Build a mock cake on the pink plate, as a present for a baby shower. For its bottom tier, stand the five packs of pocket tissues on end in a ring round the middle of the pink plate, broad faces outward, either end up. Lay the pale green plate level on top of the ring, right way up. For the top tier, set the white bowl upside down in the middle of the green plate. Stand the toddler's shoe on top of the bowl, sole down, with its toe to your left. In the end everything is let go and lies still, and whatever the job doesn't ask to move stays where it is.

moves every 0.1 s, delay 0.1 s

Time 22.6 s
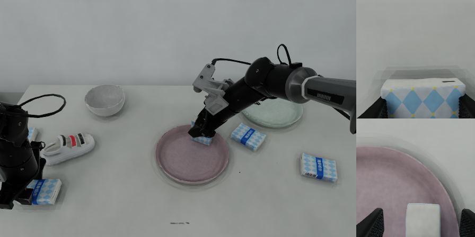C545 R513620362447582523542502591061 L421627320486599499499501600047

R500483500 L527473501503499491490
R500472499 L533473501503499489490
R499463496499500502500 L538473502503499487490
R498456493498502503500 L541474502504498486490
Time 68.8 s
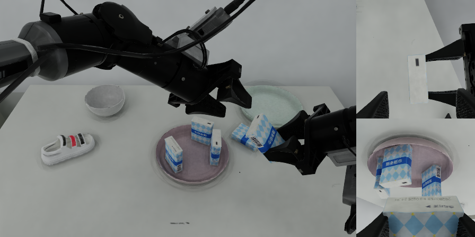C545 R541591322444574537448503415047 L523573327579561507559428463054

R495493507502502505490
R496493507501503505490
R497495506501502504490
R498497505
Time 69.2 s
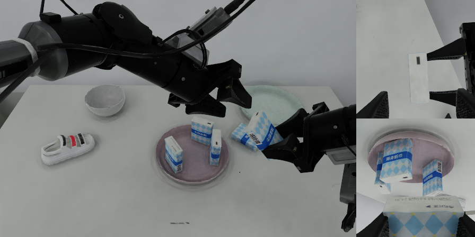C545 R540590323442572538447502415047 L523573327579561507559428463054

R500498504
R501500503
R501500502
hold
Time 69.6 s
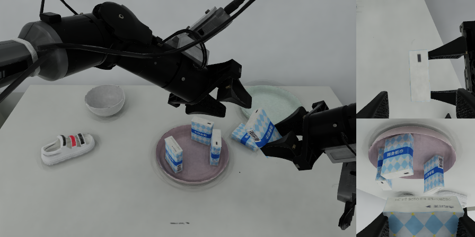C545 R540589324442571539446502416047 L523573327579561507559428463054

hold
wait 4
L502502500
L503503500
L509507501
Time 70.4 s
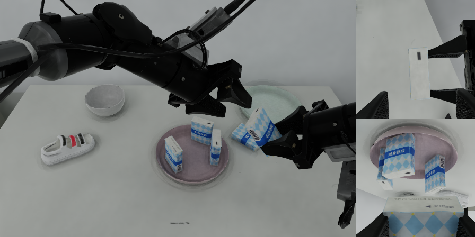C545 R540589324442571539446502416047 L523573327579561508559428463054

L515512501
L522518501
L524520501500500501500
L520516501
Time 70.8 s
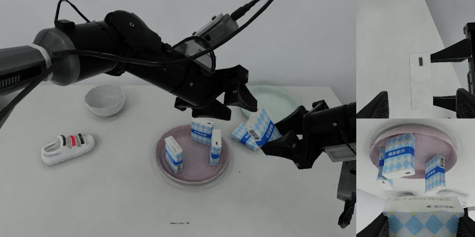C545 R540589324442571539446502416047 L528578328579561508560428464054

L518511502
L516508502
L515507502
L513506501
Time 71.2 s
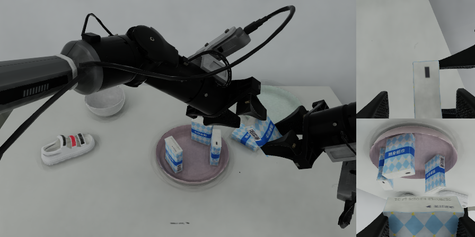C545 R540589324442571539446502416047 L532582328578562508560429464054

L510503500
L509502500
L510502500
L511503500
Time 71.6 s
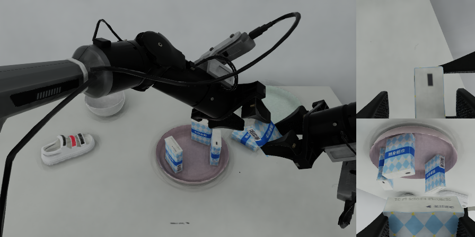C545 R540589324442571539446502416047 L534583329578562509560429464054

L509502500
L507501499
L506499499
L505499499
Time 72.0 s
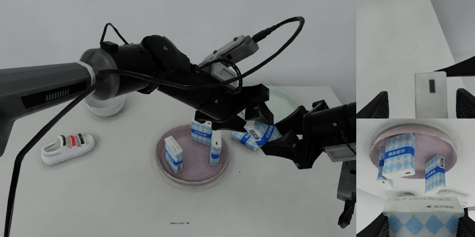C545 R540589324442571539446502416047 L535585329578562509560429465054

L505498499
L504498499
L503499499501501500460
L502500500501501500460
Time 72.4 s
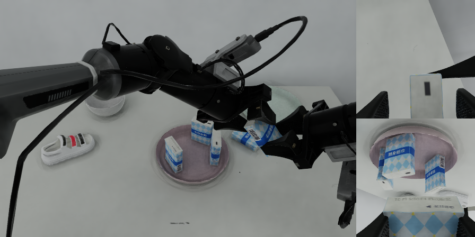C545 R540589324442571539446502416047 L536584329578561508560429464039

L501500500500500500462
L500500500500500500480
R500500500500500500531 L500500500500500500486
R500500500500500500531 L500500500500500500486
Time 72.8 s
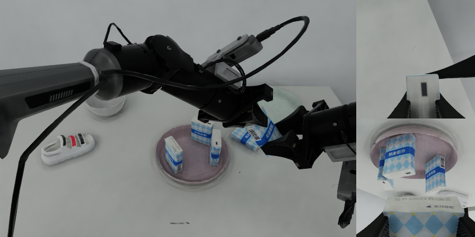C545 R540589324442571539446502416055 L537584329579561508560429463015

R500500500500500500522 L500500500500500500486
R500500500500500500505
hold
hold
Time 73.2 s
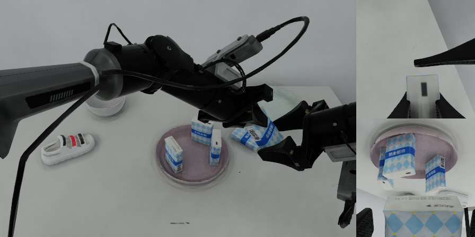C545 R540589324442571539446502416077 L537584329579561508560429463016

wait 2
R501498499
R503496498
R509489495
R514483490501499499500
R515482489503495497500 L498500501501500501490
R513486491504491496500 L497500502
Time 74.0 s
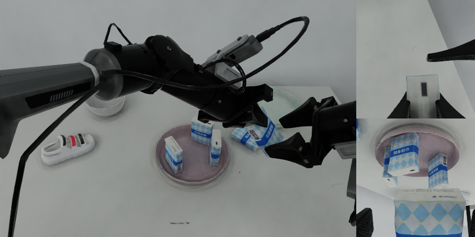C545 R544585323442571540446503416077 L537584329578561508560429463016

R509494497506486494500 L496501503501501502490
R505501501509482492500 L495501504
R502507504510479491500 L491502508503501504490
R502511506510478491500 L486505511504501506490
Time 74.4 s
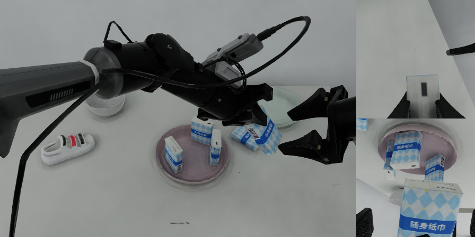C545 R546584324441571537461514409077 L536584330578562509560430461016

R502511506510478491500 L482506513504502508490
R502511506510478491500 L480506514504502508490
R501510506510478491500 L478507516504501509490
R501510506510477491500 L477508517505501510490
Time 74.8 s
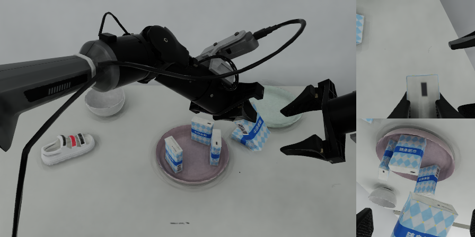C545 R547587327439573532484528405077 L531585334573568511564438455016

R501509505510477491500 L476508519505501510490
R501509504510477491500 L475508519505501510490
R500509504510477491500 L475508519506501510490
R500509504510477491500 L475508519506501511490
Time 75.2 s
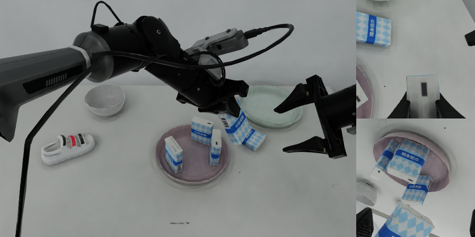C545 R548590331440575526509539408077 L524587339566574514569448450016

R499509504510477491500 L474507520507502511490
R499508503510477491500 L474507520507502511490
R499508503510476491500 L474507520507502511490
R499507503511476491500 L474507521507501511490
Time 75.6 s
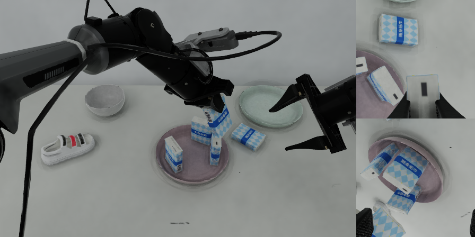C545 R550594334441578522533547418077 L517589345558580517572460444016

R499507503511476491500 L473507521507501511490
R499507503511476491500 L473507522508501511490
R500506503511476491500 L473506522508501511490
R500506503511477490500 L473506522508501511490
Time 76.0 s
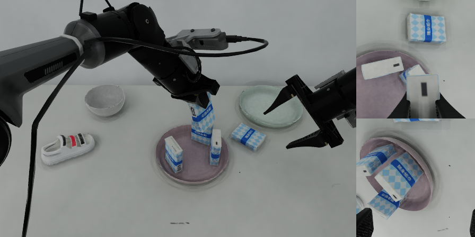C545 R550597337444581517555552435077 L510591351550584522574471440016

R500506503511477490500 L472506522508501511490
R500505504511477490500 L472505522508501511490
R500505505511476491500 L473505521508501511490
R501505505511476490500 L475504520508501510490
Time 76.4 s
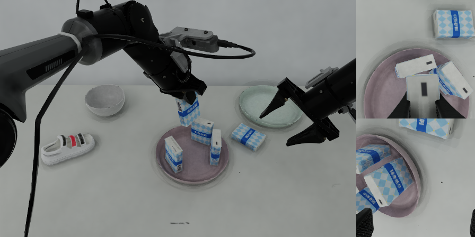C545 R551601341448584514573553456077 L503593356542587526575483436016

R501504504511477490500 L475503519507501510490
R501504504511477490500 L476503519507501510490
R501503505512477490500 L480502516506500508490
R501503506512477490500 L483501513505499506490
